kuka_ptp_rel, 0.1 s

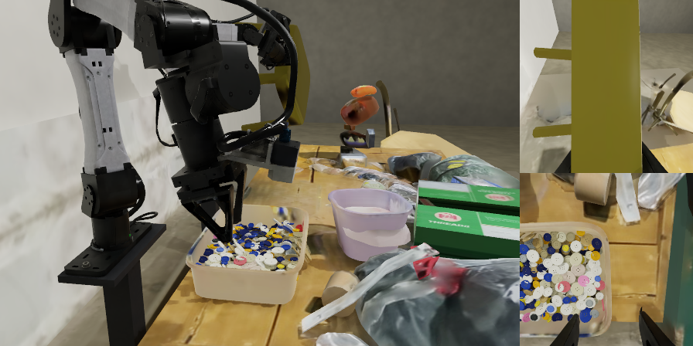R joints -38 83 65 -60 -11 -34, 247 -458 458, 28 3 -96, -4 -100 -4, 50. L joints 20 61 57 -24 -55 -26, 227 537 647, 21 94 -25, 98 -20 7, 46. Camera 358 -947 668, -14 95 -27, 99 14 0

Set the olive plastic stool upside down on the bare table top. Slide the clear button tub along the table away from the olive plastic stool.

R: PTP_REL {A1 0.17, A2 -0.04, A3 0.38, A4 -0.20, A5 0.19, A6 0.23}
R: GRIP(50.7)
L: PTP_REL {A1 0.08, A2 -0.12, A3 -0.04, A4 0.18, A5 0.14, A6 0.22}
L: GRIP(1.0)
